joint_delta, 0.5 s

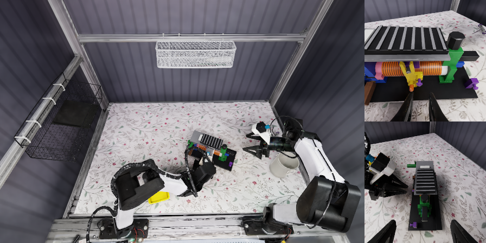R joints -17 78 60 -57 -61 -73, 291 -237 209, 38 80 -46, 91 -43 0, 75. L joints -65 108 48 31 -34 -19, 280 -78 79, 81 -42 -41, -45 -89 1, 22. Camera -123 62 872, 63 -1 -78, -2 -100 0

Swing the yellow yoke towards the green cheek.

R500500500500500500501 L519537529513517511499
